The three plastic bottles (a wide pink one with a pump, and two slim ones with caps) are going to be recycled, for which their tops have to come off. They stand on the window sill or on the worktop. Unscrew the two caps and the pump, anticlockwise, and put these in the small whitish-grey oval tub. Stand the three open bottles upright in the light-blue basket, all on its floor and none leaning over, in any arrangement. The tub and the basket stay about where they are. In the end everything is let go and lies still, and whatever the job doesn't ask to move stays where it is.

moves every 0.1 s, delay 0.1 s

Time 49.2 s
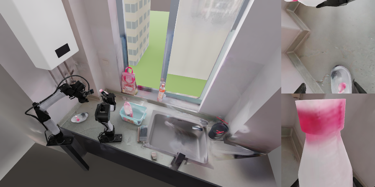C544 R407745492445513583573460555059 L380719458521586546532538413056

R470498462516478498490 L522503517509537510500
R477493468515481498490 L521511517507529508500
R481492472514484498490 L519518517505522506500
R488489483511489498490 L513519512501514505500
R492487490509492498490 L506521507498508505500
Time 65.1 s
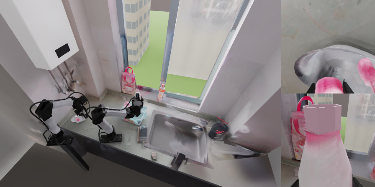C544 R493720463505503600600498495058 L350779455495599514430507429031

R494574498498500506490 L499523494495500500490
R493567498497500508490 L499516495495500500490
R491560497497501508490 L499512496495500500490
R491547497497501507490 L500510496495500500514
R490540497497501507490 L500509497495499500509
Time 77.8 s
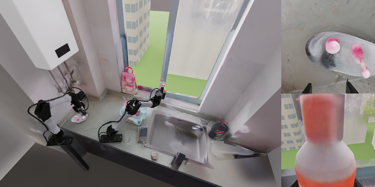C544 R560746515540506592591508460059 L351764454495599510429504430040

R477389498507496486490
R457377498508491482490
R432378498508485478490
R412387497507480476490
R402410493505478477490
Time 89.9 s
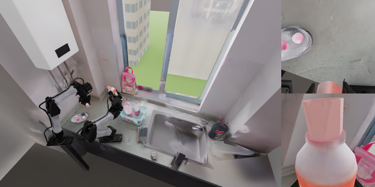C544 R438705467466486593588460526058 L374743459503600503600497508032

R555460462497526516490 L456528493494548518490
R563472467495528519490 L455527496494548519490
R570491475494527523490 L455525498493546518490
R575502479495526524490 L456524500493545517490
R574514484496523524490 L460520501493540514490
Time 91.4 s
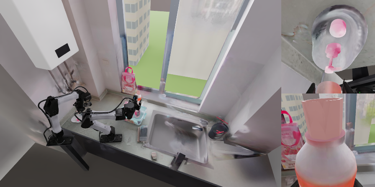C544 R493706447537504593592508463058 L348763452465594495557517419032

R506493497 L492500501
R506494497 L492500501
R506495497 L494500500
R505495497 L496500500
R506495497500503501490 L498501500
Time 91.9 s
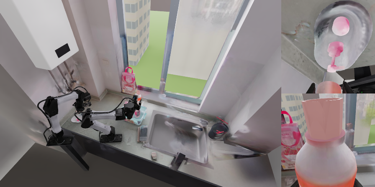C544 R493706447537503593593508463058 L346763452464593496556518419032

R506495497500503501490
R506495497
R505494497
R505494497
R505495498
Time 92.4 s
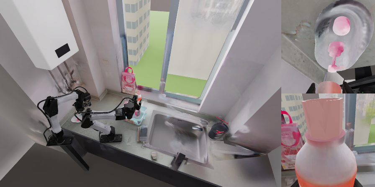C544 R493706447537504593592508462058 L346763452464593496556518419032

R504496498
R504496498
R504496498
R504496498
R504496498
R503496498
R502498499
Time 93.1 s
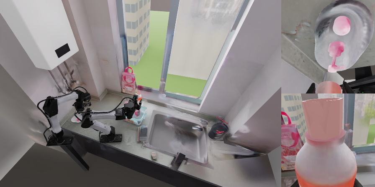C544 R494705447539503592592508461058 L346763452464593496556518419032

hold
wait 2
R501511500500502501490 L498514498497506499490
R501523500500504501490 L496529496494512498490
R500543501500505501490 L495539493492513498490
R499565500500505505490 L496541492492511499490
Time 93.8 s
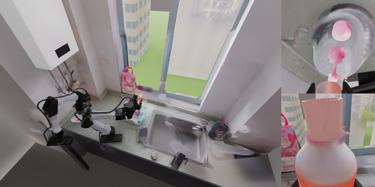C544 R495706446542501591591504458058 L345769452465594498551517416032

R498577501500503507490 L499537494494507499490
R496579502500501507490 L500534494494504500490
R496579503499500508490 L501527494494502500490
R494579503499499509490 L500524493493501501490
R492569503499499508490 L501517494494500501490
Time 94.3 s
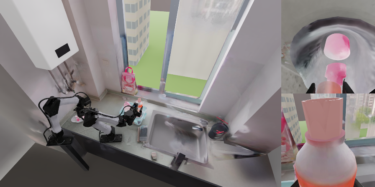C544 R496730446546499589589503454058 L344780451466594499544515412032

R490563503499499509490 L501513495495500501490
R488551502499499509490 L501511495495500500514
R487544502498499509490 L501511495495500500509
R486535502499499508490 L501510495495500500507
R486530502499498506490 L502510495495500500500
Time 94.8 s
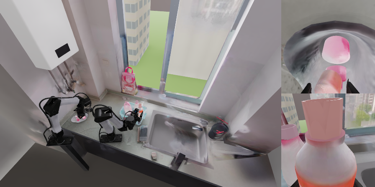C544 R497747446546501589589505454058 L344781451466594499544515411041

R486525501499498507490 L502497495495500500500
R485521501499498507490 L502485495495499500500
R485515501499498505490 L503468498497499500500
R485513501499499505490 L508455504
R485513501499499505490 L509453506502499496500
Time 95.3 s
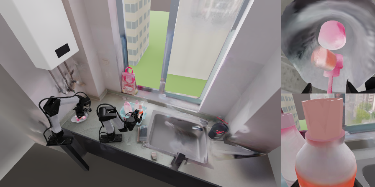C544 R497751446546502589588507454058 L342776449463593493543511411041

R485513501499499505490 L509456507503499496500
R485512501499498504490 L508473505502499496500
R485512501499498504490 L507487504501499497500
R485512502499498504490 L506495501
R485512501499498504490 L505496501
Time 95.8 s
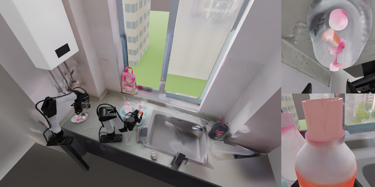C544 R497751446546503589588507454058 L343764450464593496544513411041

R485512501499498504490 L506496501
R485512501499498504490 L506496501
R485512501499498504490 L506496501
R486512501499498504490 L506496501
R488509502500498503490 L506496502
R489507502500498503490 L505498501
R489508502499499503490 L504500500
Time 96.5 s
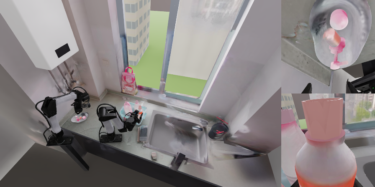C544 R496752446547503588588508453058 L343763451465594496544513411041

R489508502499498503490 L503501499
R490507502500498503490 L502501499
R490507502500498503490 L502501499
R490507502500499503490 L502501499
R490507502499499503490 L502501499
R490507501499499503490 L502501499
R490507501500498502490 L502501500
R490507502 L502501500
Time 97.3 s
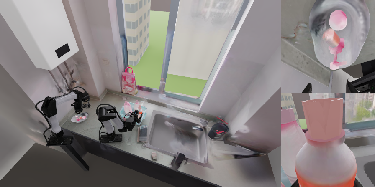C544 R496752446546504589588508453058 L344762451465594496544512411041

R490508501500498503490
R490509501499499504490
R490508501499499504490
R490507501499499503490
R490507501
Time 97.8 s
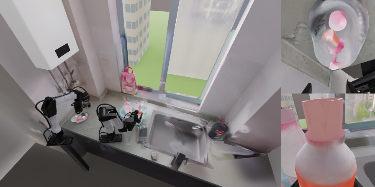C544 R496752446546504588588508453058 L344762451466594496544512411041

R490507501
R490507501
R489508502
R488510502
R487512502500498503490
R486513502500498503490
R488513502499498504490
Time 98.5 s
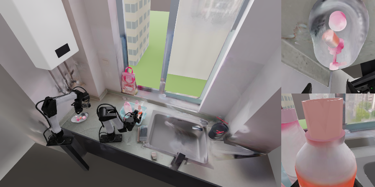C544 R496752446547503588588507453058 L344763451466594496544512411041

R488513502499498505490
R488513502499498505490
R488513502499498505490
R488513502499498505490
R488513502499498505490
R488513502499498505490
R488513502499498505490
R490513502499499505490
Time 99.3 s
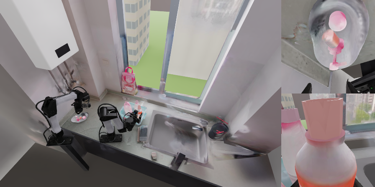C544 R495752446546502589588506454058 L344763451466594495544512411041

R492513501499499506490
R493512501499499506490
R494512501499499506490
R494512501499499506490
R494512501499499506490
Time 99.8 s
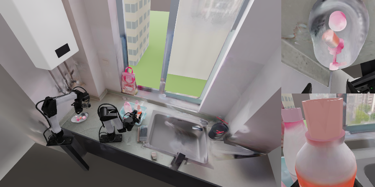C544 R494752446547501588588505453058 L344763451466594495544512411041

R494512501499498506490
R494512500499498506490
R494512500499498506490
R494512500499498506490
R494512501499498506490
R494512501499498506490
R496508500499499506490
R498505500499499505490
R499502500500499503514
R500501500500500503506
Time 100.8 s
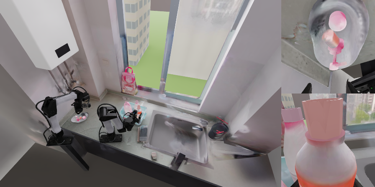C544 R494752446547502588588505453059 L344763451466594495544512411041

R500501501500500503513
R502495500500500500506
R502493500501500498505
R503491500501501497500
R503483495501501497500
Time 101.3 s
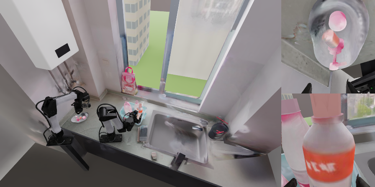C544 R493754446546505589588510454072 L344763451466594495544512411041

R502475490
R501459484501500494500
R502448479502500492500
R501437479502500490500
R499432480501499490500
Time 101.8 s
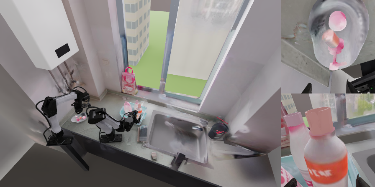C544 R492748442546508588587516453072 L344763451466594495544512411041

R494433477501499489500
R491436474500499488500
R488449476500498490500
R487457480499497490500
R490469489499497490500
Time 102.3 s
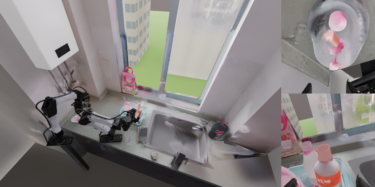C544 R489730432548506588586517452072 L344763451466594495544512411041

R493476495499497490500
R497482498499498491500
R500484497498500492500
R501485496498501494500
R501486496498501494500
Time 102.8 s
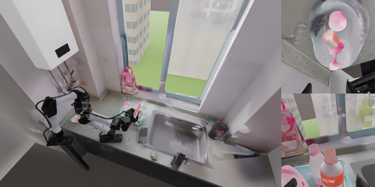C544 R487727431544504589588515455072 L344763451466594495544512411041

R502484496498502492500
R502484496499502492500
R502484496499502493500
R502486496499502495500
R502488496499502496500
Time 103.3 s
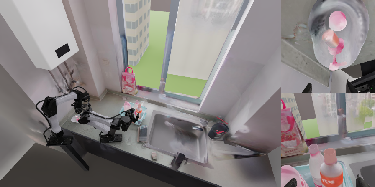C544 R487726431544504590589512456072 L344763451466594495544512411041

R502487496499502495500
R502487496499502495500
R502487496499502495500
R502487496499502495500
R502487496499502495500
R502487496499502495500
R501488497499501496500
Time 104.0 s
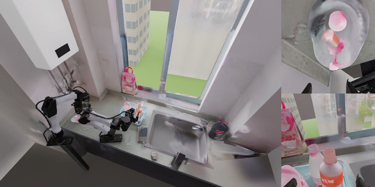C544 R487726430545504589588512455072 L344763451466594495544512411041

R501491498499501497500
R500495499
R500497500
R500497500
R501498499
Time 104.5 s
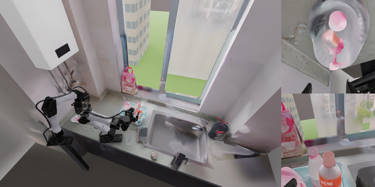C544 R487723430546503589588510454072 L344763451466594495544512411041

R501498499
R501498500
R501498500
R501498499
R501498499
R501498499
R501498499
R501498500
R501498500
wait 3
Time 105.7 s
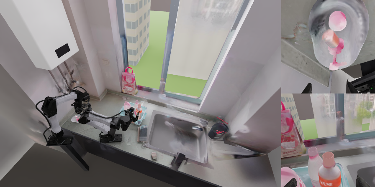C544 R487723430546503589588509454072 L344763451466594495544512411041

done
